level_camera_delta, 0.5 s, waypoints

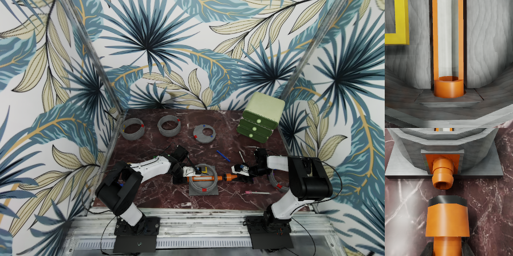R 247 866 330, -76 65 -2, -3 0 100, 24. L -24 861 316, 35 94 -1, 3 -2 -100, 32. Camera 890, 1 79 61, 100 -2 0

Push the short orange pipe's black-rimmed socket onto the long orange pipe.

R497497494499499503476 L500500500500500500468
